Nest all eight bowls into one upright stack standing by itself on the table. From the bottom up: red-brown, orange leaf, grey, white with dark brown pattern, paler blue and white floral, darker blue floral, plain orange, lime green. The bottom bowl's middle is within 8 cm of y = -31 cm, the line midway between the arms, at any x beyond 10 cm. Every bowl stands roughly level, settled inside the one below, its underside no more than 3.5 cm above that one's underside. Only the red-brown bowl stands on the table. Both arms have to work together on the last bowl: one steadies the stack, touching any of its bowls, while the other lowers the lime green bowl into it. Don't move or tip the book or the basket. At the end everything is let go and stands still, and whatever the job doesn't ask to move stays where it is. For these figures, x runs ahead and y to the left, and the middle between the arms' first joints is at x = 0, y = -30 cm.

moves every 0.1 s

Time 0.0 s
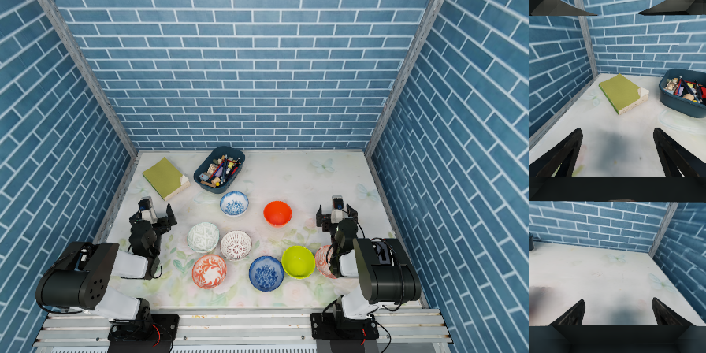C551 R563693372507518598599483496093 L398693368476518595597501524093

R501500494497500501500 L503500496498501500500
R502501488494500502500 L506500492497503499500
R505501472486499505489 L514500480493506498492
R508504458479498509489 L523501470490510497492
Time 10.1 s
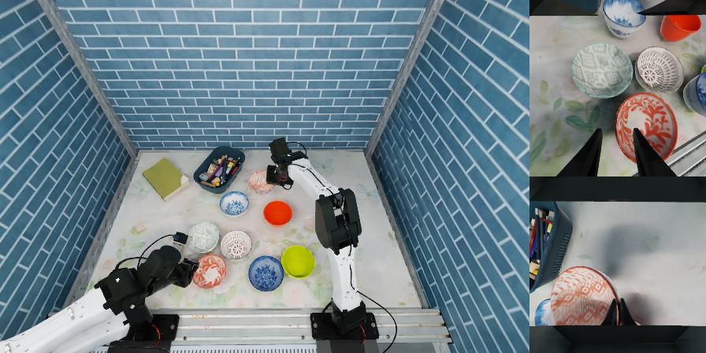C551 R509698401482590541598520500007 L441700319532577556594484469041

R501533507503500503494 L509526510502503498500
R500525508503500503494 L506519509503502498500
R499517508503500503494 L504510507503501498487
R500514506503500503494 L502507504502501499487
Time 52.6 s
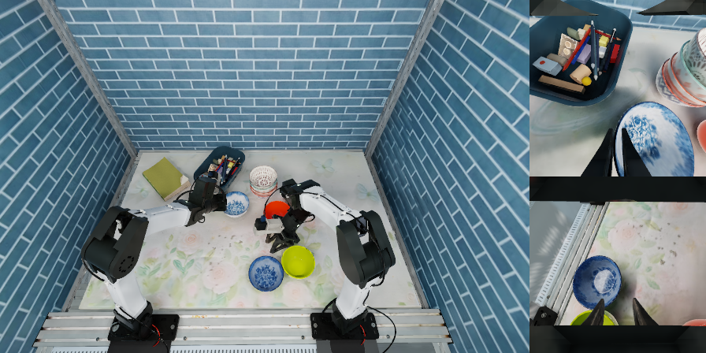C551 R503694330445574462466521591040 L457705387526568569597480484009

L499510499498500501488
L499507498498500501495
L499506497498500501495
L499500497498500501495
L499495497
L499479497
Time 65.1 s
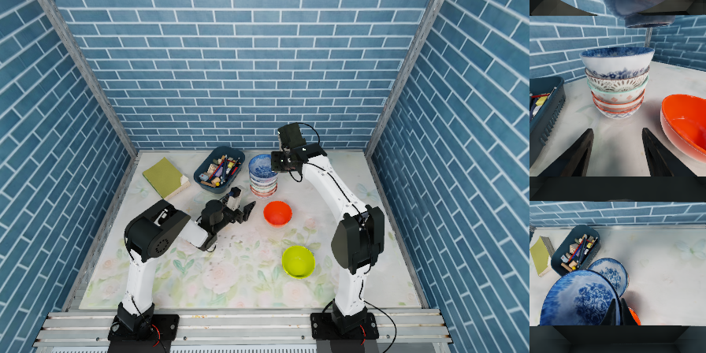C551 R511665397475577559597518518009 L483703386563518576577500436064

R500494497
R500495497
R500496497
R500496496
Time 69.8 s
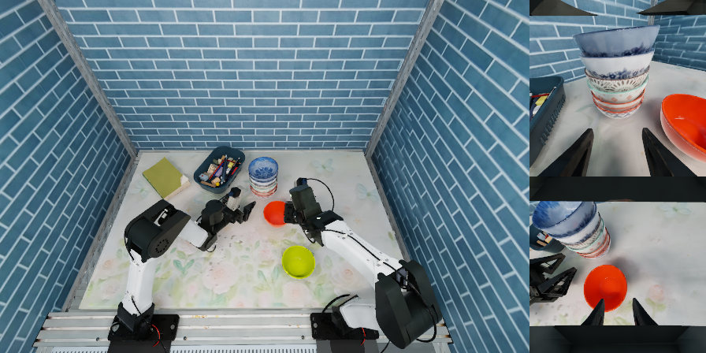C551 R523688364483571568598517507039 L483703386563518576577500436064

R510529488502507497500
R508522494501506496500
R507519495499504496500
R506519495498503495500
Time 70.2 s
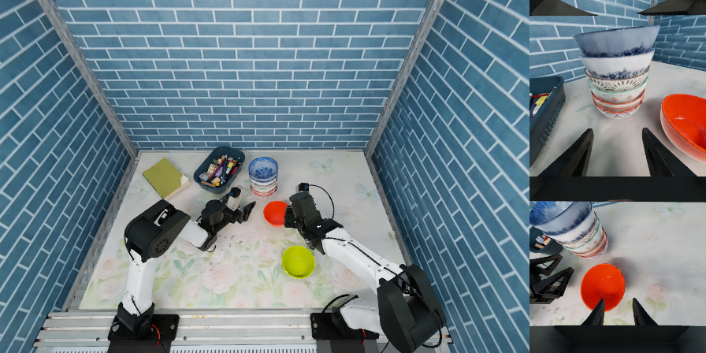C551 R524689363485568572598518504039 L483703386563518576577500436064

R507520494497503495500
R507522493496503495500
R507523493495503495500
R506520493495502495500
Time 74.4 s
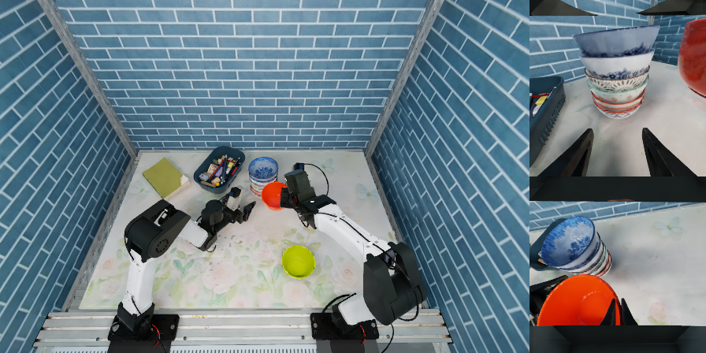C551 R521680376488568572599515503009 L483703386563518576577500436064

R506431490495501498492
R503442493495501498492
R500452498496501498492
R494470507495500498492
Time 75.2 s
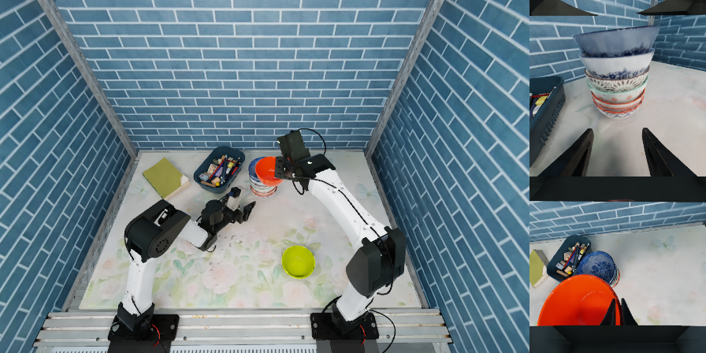C551 R516657387489572568599513502009 L483703386563518576577500436064

R478494528
R481492521
R485490514
R491488505
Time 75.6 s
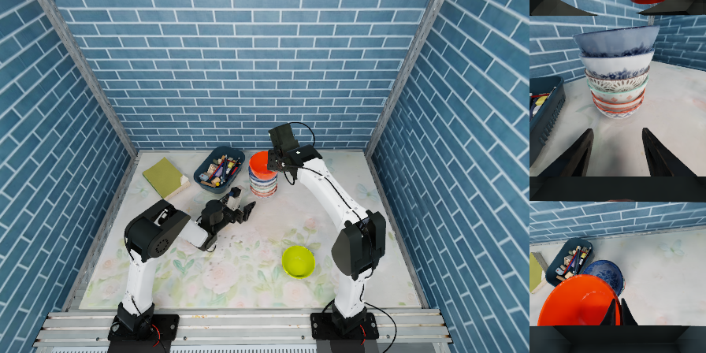C551 R511659395489573568599512502009 L483703386563518576577500436064

R495486500502502502492
R497486498502502501492
R497486498502502501492
R497488498502502501492
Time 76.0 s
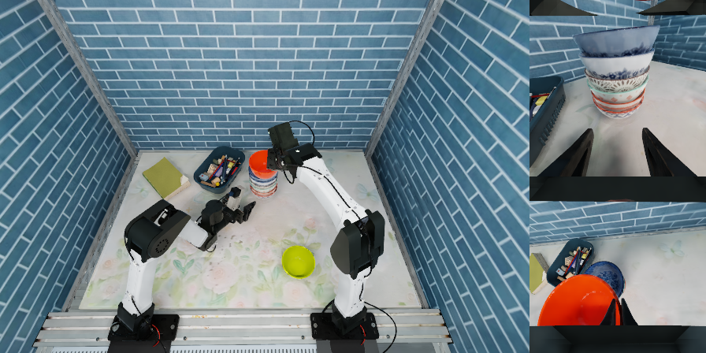C551 R511658395489573568599512502009 L483703386563518576577500436064

R497489498502502501492
R497490498502501501492
R499493499
R501495499
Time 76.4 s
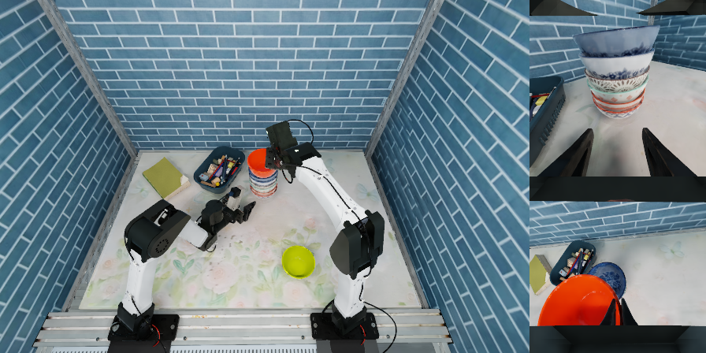C551 R510656395490572569599513502009 L483703386563518576577500436064

R501497500
R501497500
R500497500
R500498500
R500498500
R500498500
R500498500
R500498500
R500498500
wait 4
R500499504
R499501509
R498507521
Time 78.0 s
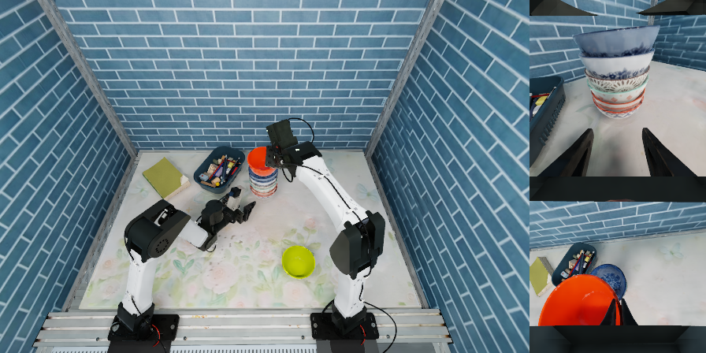C551 R509654396489570570599514502009 L483703386563518576577500436064

R497518532
R497537534
R499550531497499498492
R499551520498499499492
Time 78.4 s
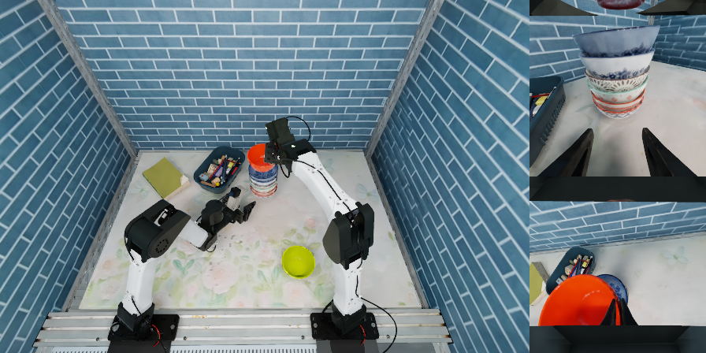C551 R509660404490571570599513500009 L483703386563518576577500436064

R497548512
R497541508
R497533507
R498524506
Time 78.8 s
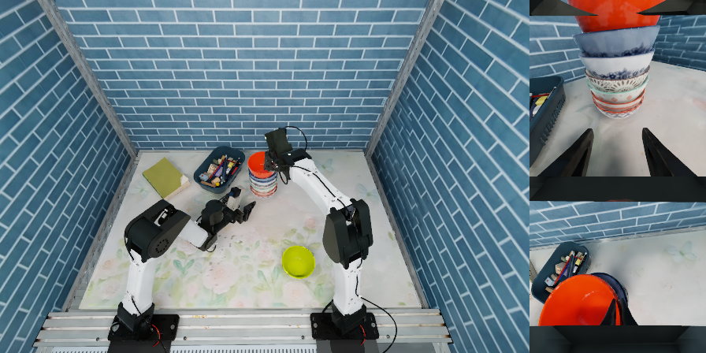C551 R509671405491571570599513500009 L483703386563518576577500436064

R498522505
R499519503
R500516502
R500514501498498499492
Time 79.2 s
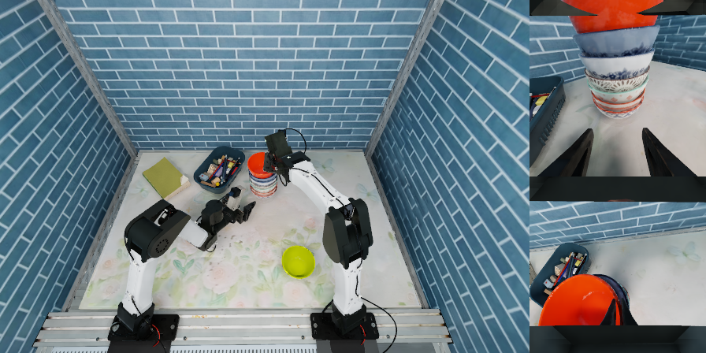C551 R508673406490570571599513500009 L483703386563518576577500436064

R500513500498498499492
R501511500497498499514
R501509500497498499514
R501507500497498499530
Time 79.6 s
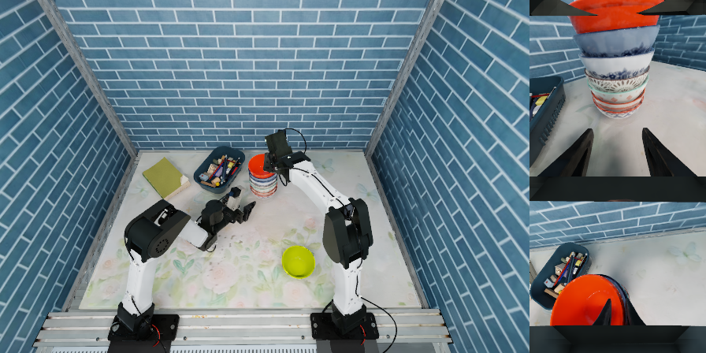C551 R508673406490570571599514501025 L483703386563518576577500436064

R501505500498499499519
R502500497498499499510
R502496495
R503483489
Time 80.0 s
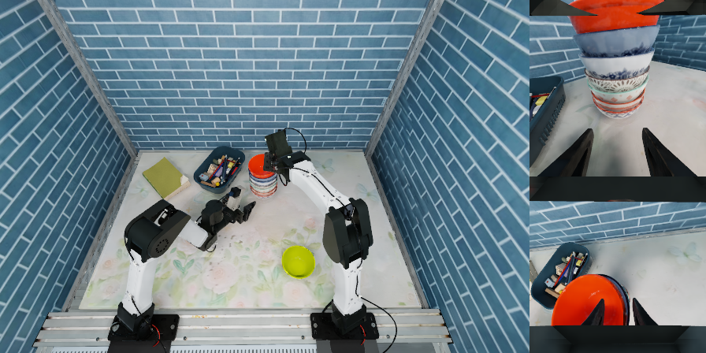C551 R508672406490570571599514501039 L483703386563518576577500436064

R505470483
R512465466498495499500
R519463451498492499500
R528476435498487499500
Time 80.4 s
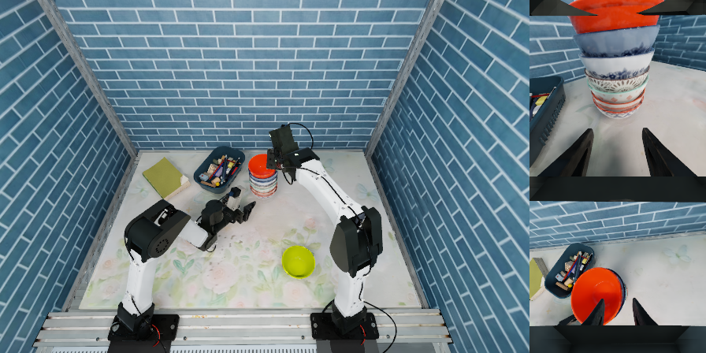C551 R510662400487569571599514504039 L483703386563518576577500436064

R531494427497482498500
R533516427496480497500
R530523432497478498500
R524531436498477499500
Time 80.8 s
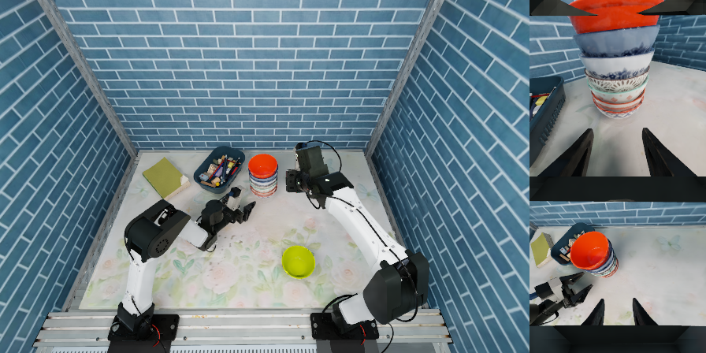C551 R524661374477571567597513520039 L483703386563518576577500436064

R521534439499477500500
R519539441500477500500
R518542442500477501500
R517543442500477501500
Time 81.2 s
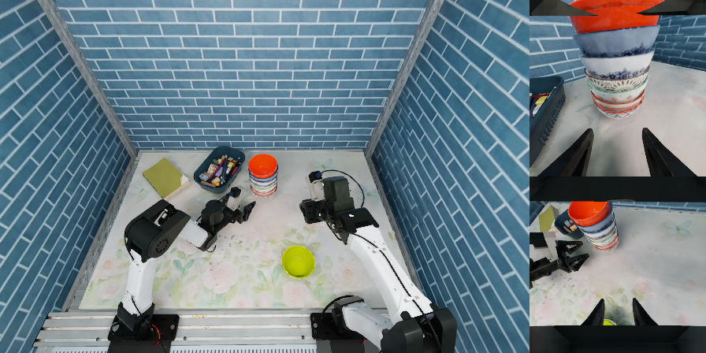C551 R532671357467571562593513534039 L483703386563518576577500436064

R516543441500476501500
R514543440500476501500
R514545438498475501500
R509543441497476502500
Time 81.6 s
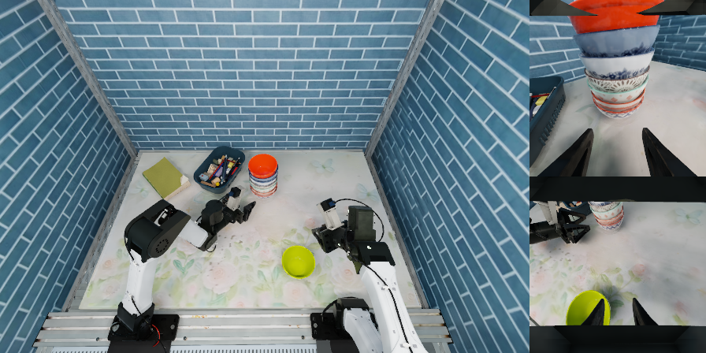C551 R542682341459569560587511547039 L483703386563518576577500436064

R505539445496477502500
R496530455496479504500
R491522463496482504500
R487514473496486505500
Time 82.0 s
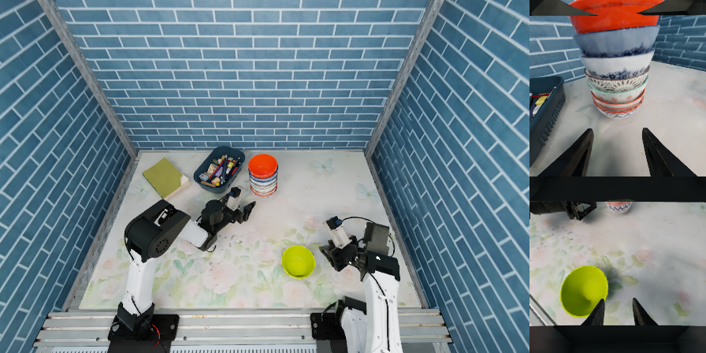C551 R547691330453570554580508559039 L483703386563518576577500436064

R487511480496490506500
R488509484495493506500
R489508486495495506500
R490508487494496506500
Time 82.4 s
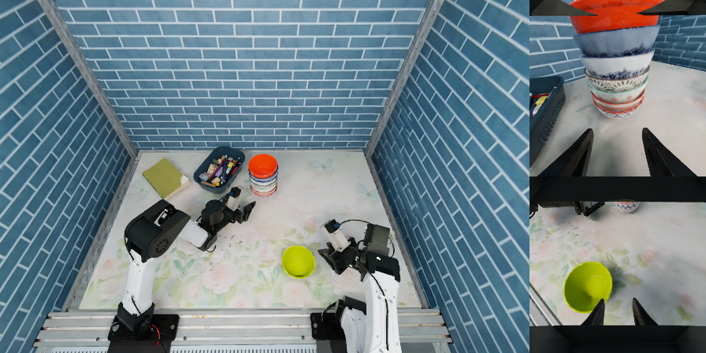C551 R546691328450569552577508564039 L483703386563518576577500436064

R490508488494497506500
R492507489494498506500
R495505493496499504500
R497502496498500502500
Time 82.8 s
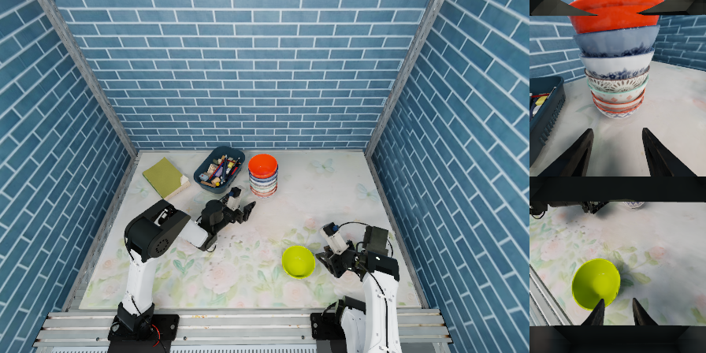C551 R544693325446569547575514565039 L483703386563518576577500436064

hold
hold
hold
hold
hold
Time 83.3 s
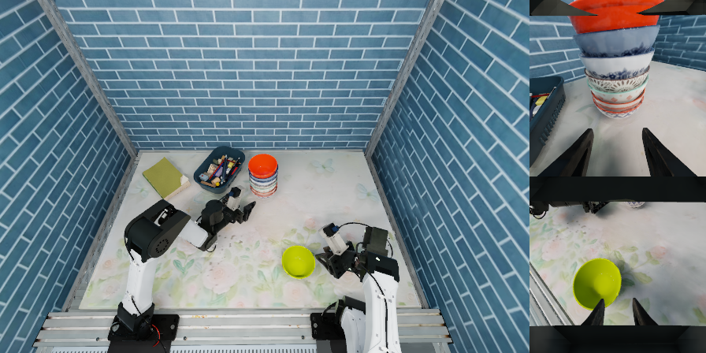C551 R544693325446569547575515565039 L483703386563518576577500436064

hold
hold
hold
R499502503
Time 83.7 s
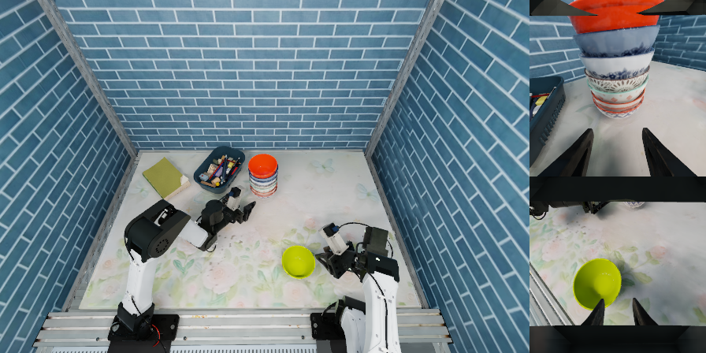C551 R544693325446569548575515564039 L483703386563518576577500436064

R496504506
R488509513
R484513519
R484519524501502498500
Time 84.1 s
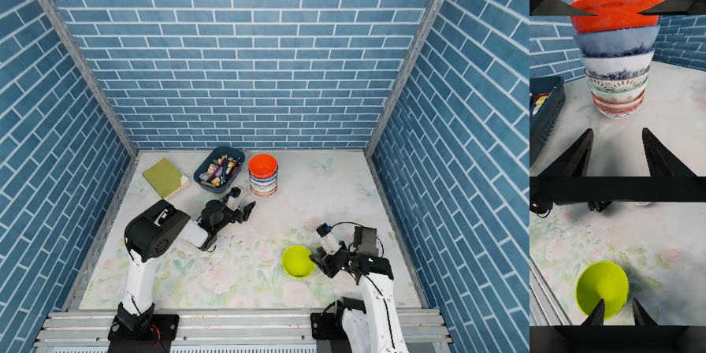C551 R539696325442569544572517567039 L483703386563518576577500436064

R489523528502505498500
R495523527503506497500
R498521525505506497500
R501515520506505497500
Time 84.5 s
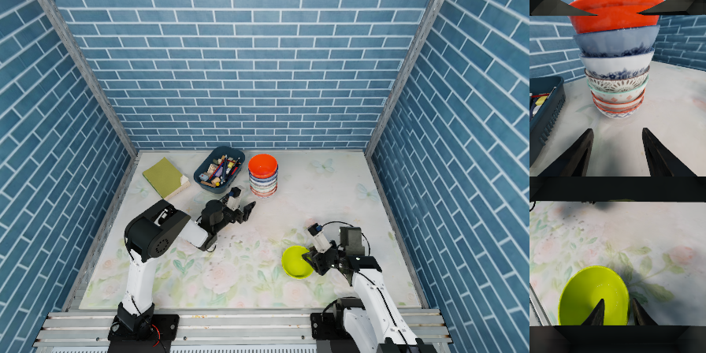C551 R535704329443570542573519566039 L483703386563518576577500436064

R501512517506504498500
R502503515506503498489
R502498514506502498489
R502496511505501497483
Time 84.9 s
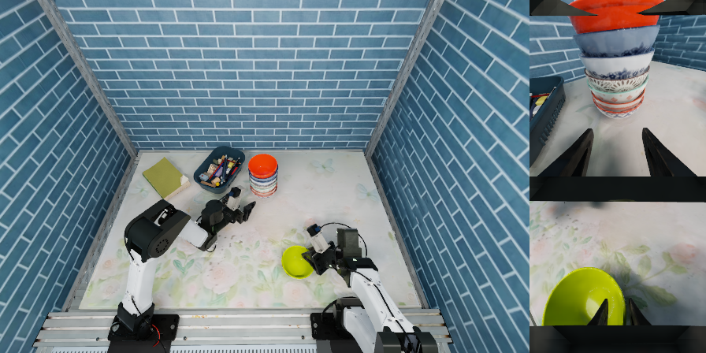C551 R534708331444570544574519564027 L483703386563518576577500436064

R502498509504501497489
R502498507504501497487
R503499507503501497492
R502499506503501498485
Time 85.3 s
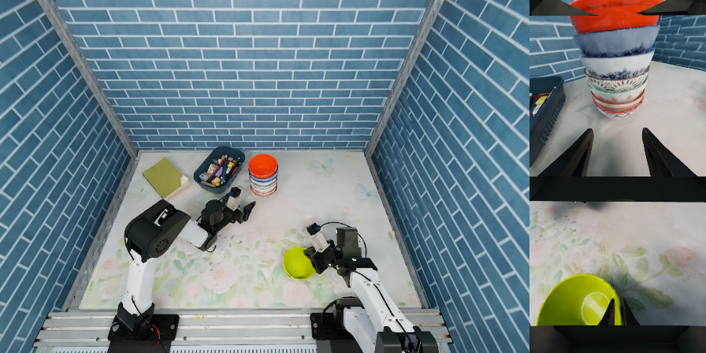C551 R535708332445570546575517564012 L483703386563518576577500436064

R502500504502500498489
R501500503501500499491
R501500502501500499491
R501500502501500499491
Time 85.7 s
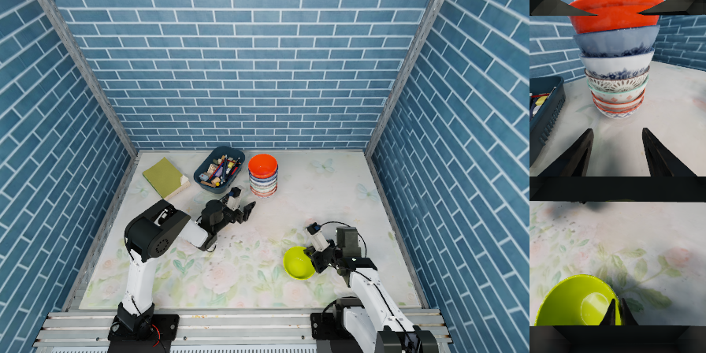C551 R535708333445570546575516564010 L483703386563518576577500436064

hold
hold
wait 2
R501494500
R501489500
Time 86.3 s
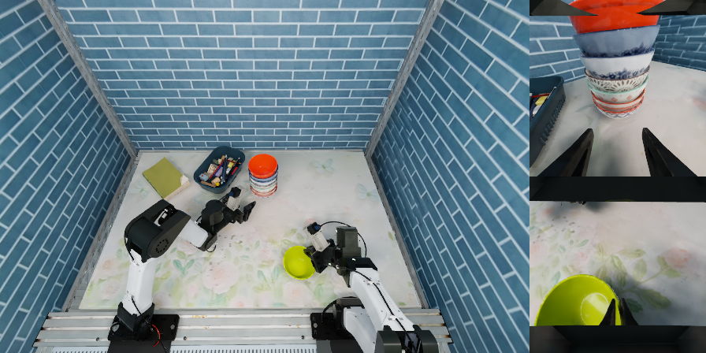C551 R535708333445570547575516564010 L483703386563518576577500436064

R501474499500502499492
R501459499
R498438500500505502492
R497430499497507503492
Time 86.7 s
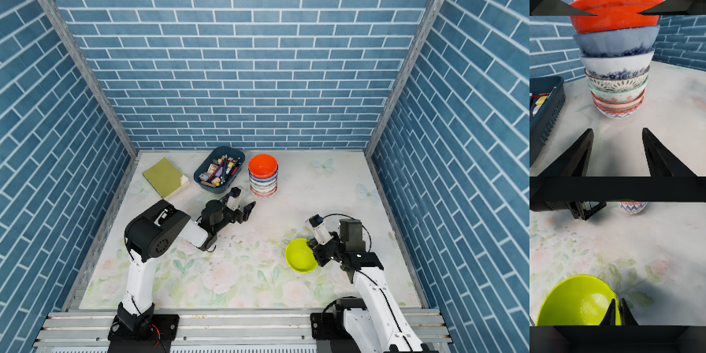C551 R536694336450569552577509563009 L483703386563518576577500436064

R492431505494510503492
R489436511492513504492
R484446525491517504492
R483454538491521504492
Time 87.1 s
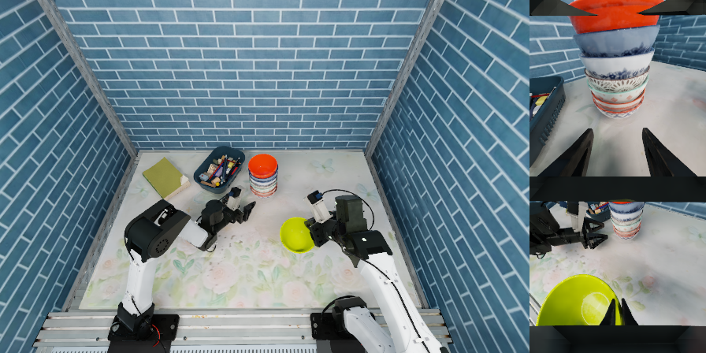C551 R531672343454569556582509556009 L483703386563518576577500436064

R482458547493524503492
R483457552496526504492
R485456550498525504492
R486457548499524504492
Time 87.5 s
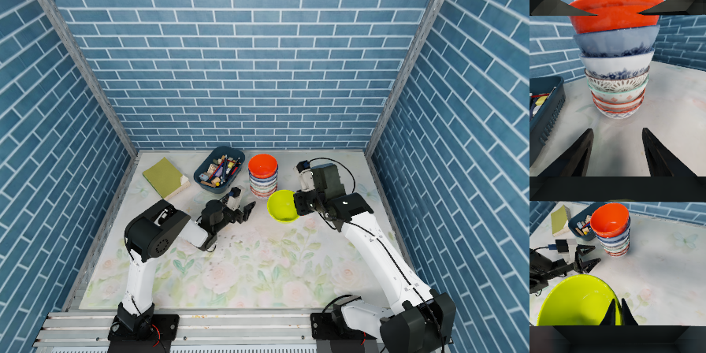C551 R523661361465571561591511539009 L483703386563518576577500436064

R487462544499522504492
R488466539499521504492
R488472536498519504492
R489476535498518503492
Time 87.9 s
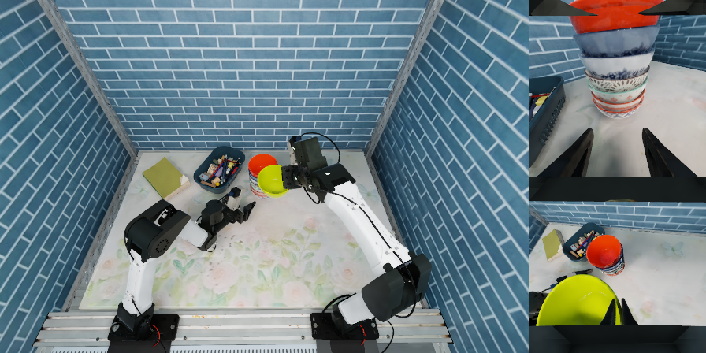C551 R517651376475571566596511524009 L483703386563518576577500436064

R488484535498517503492
R487491535498516503492
R487499534498515503492
R487504533499514503492
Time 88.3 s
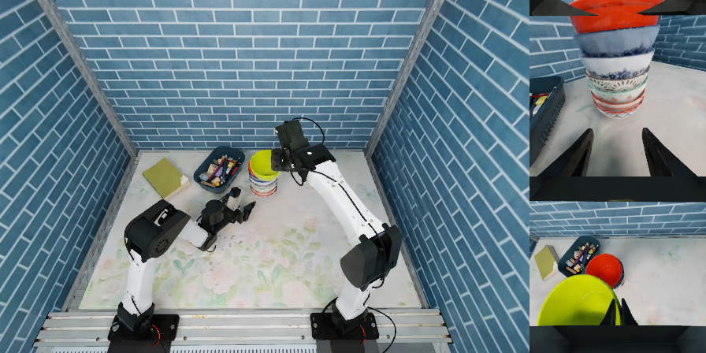C551 R512649387483571568599511513009 L483703386563518576577500436064

R491504525499512503492
R493501518500510503492
R498496509500507503492
R500492503501505503492
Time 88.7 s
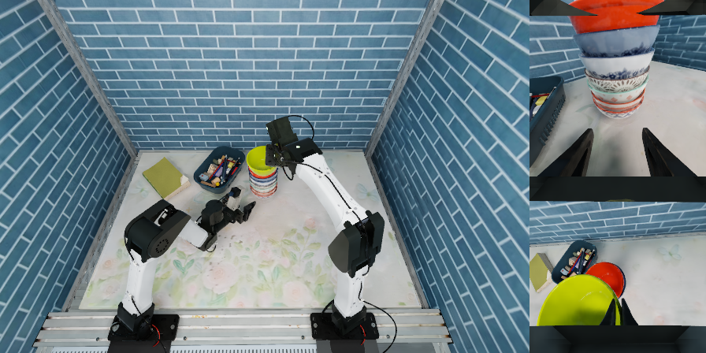C551 R509653395489572568599511504009 L483703386563518576577500436064

R501492500501503503492
R500493500501503503492
R499493500501502503492
R499493500501502503492
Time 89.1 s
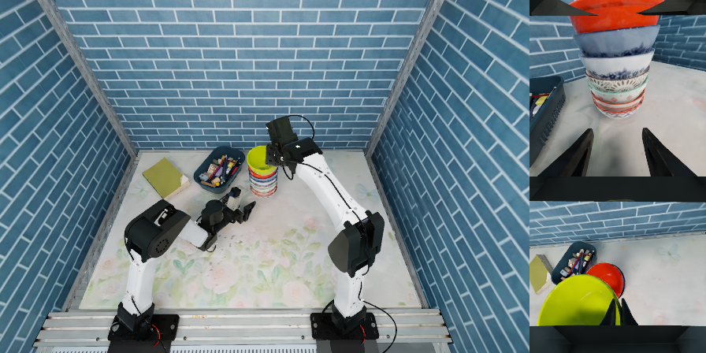C551 R510652395490572569599511503009 L483703386563518576577500436064

R499493499501502503492
R499495499
R500497499
R500498499
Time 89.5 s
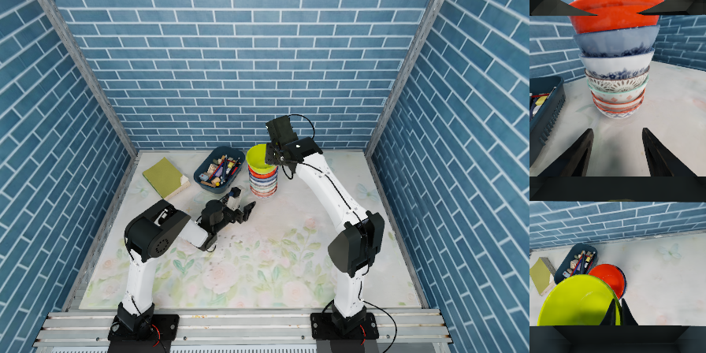C551 R509651395490571569599513501009 L483703386563518576577500436064

R500498500
R500498500
R500498500
hold
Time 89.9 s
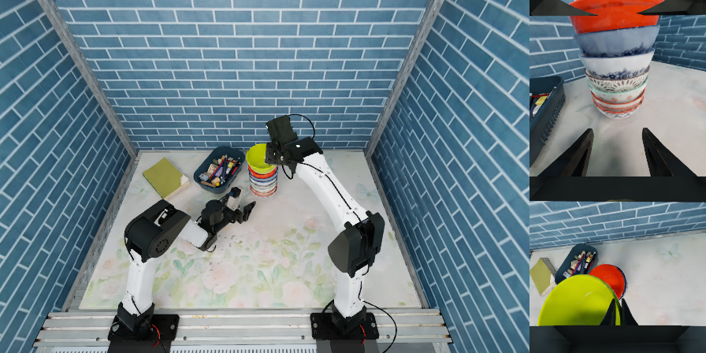C551 R509651395490571569599513501009 L483703386563518576577500436064

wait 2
L502501503
L505503506
L511506513
L515510518
L515512517
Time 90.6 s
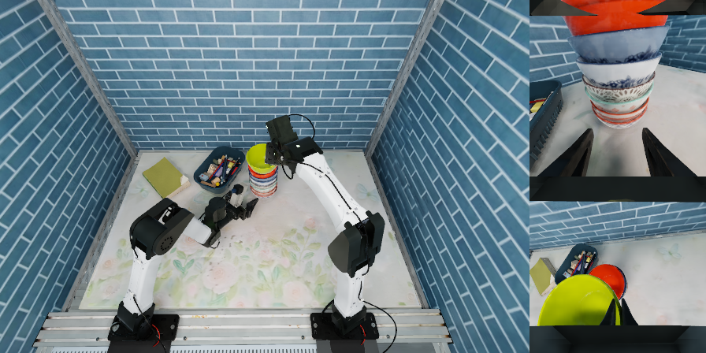C551 R509651395490571569599513501009 L486703391563516576577500436064

L513512514
L510510509
L508508507
L505508503
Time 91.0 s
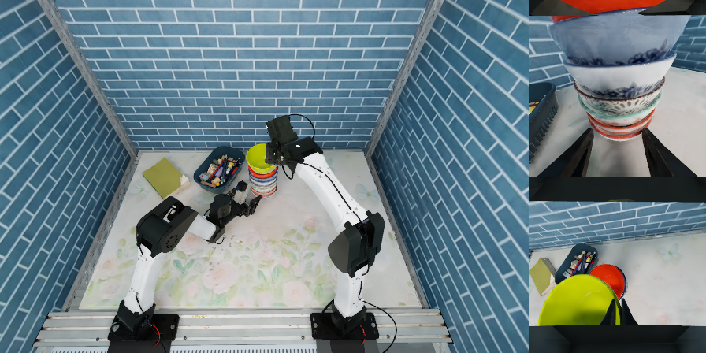C551 R509651395490571569599513501009 L488704394563516576577500436064

L504508501
L503508501
L503508501
L503508501
L502507500
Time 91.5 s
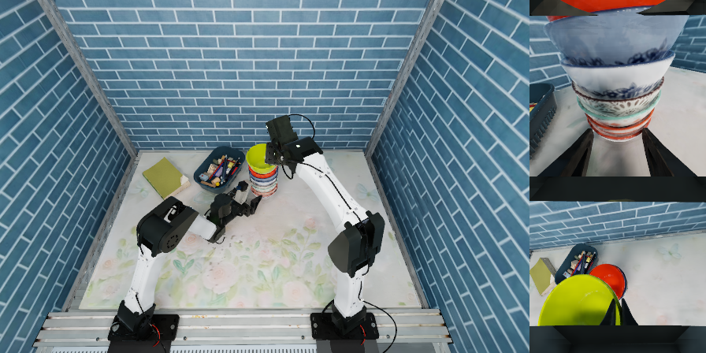C551 R509651395490571569599513501009 L489704394563516576577500436064

L501507500
L500507500
L499506500
L499506500
L499506500
L499506500
L499506500
L498506500
L498505499
L498505499
L498505499
L498505499
L498505499
R500500505 L500505501
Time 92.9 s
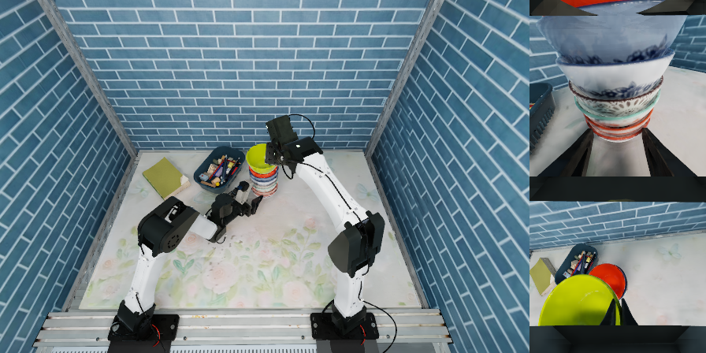C551 R509651395490571569599513501009 L490705394563516576577500436064

R501501510 L501505503
R501503521499500500492 L502505503
R501512531497500499492 L501504502
R501532536494499498492 L501503501
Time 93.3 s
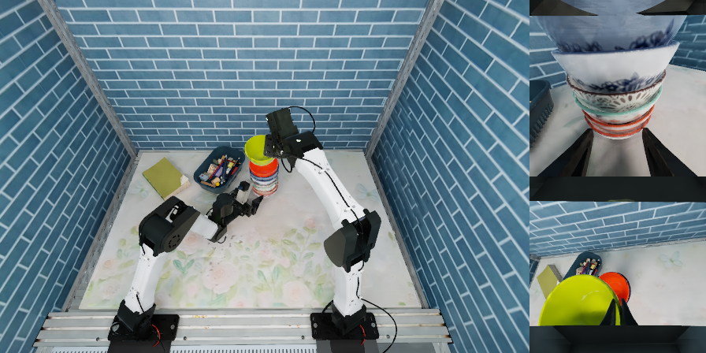C551 R508645399488567573599516502009 L490706395563518576577500436065

R503549534492499497492
R503557522492498498492 L502489502504501498500
R500554514495498499492 L505476503507502495500
R498546508497498500492 L506472504508502494500
